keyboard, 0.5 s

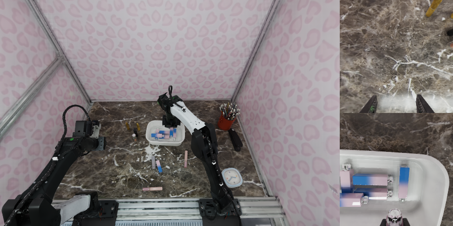R 15 772 529, 3 99 12, 100 -3 -2, 19. L -371 736 395, -2 88 48, 100 0 4, 48. Camera 885, 0 77 64, 100 -1 0

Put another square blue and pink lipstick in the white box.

R> d1 f37 w2 e2 x19
